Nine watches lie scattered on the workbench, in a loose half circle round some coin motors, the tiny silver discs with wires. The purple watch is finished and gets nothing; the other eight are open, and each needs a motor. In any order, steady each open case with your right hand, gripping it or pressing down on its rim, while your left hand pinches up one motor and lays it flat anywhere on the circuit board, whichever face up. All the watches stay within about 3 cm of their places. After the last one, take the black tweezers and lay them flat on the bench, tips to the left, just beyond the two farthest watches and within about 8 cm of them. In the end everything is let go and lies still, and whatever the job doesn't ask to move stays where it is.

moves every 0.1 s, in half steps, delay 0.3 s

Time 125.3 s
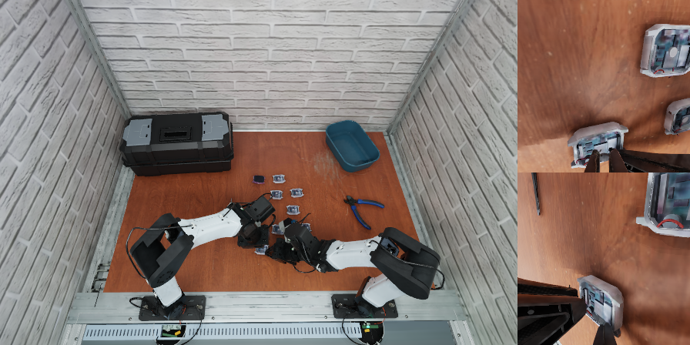C556 R510742330429568520568573496000 L507739336529596502596471495006

R519528491492500490500 L511486491501502491500
R520528489492500490500 L510486490501502491500
R520528489492500490500 L510486490501502491500
R520528489492500490500 L511486491501502491500
R520528489492500490500 L510486490501502491500
R519528491492500490500 L510486490501502491500
R519528491492500490500 L510486490501502491500
R520528489492500490500 L510486490501502491500
R520528489492500490500 L510486490501502491500
R520528489492500490500 L510486492501502491500
R519528491492500490500 L508492496502500494500
R520528489492500490500 L506496499
R520528489492500490500 L501500498
R520528489492500490500
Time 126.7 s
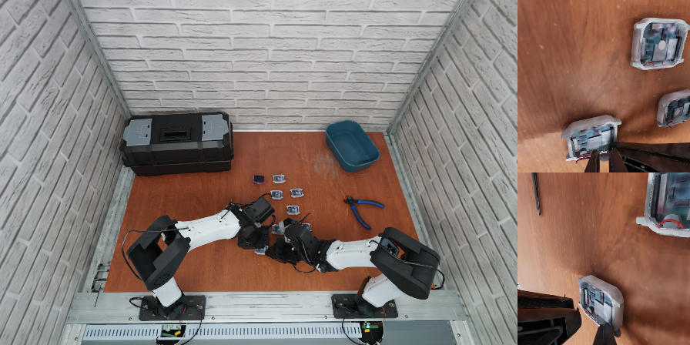C556 R510742330429568520568573496000 L508737335532595503595468494006

R520528489492500490500
R520528489492500490500 L496512499496502502500
R520528489492500490500 L491522499494504505500
R520528489492500490500 L490530498493504507500
R520528489492500490500 L488538496490504510500
R520528489492500490500 L489538495492502511500
R519528491492500490500 L488534496493502510500
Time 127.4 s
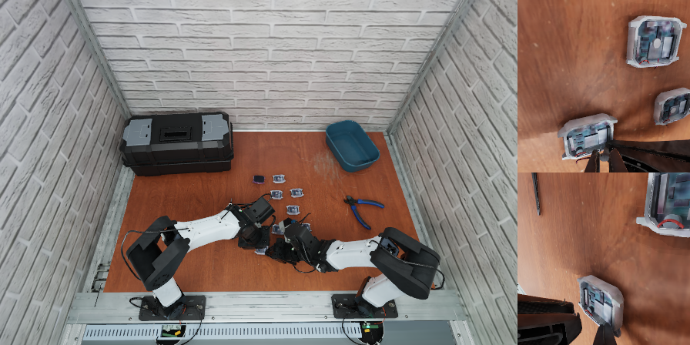C556 R510742330429568520568573496000 L508737335532595501594468493006

R519528491492500490500 L490528498494502508500
R520528489492500490500 L490528498494502508500
R520528489492500490500 L488530496494502508500
R520528489492500490500 L488530496494502508500
R520528489492500490500 L490526498494502508500
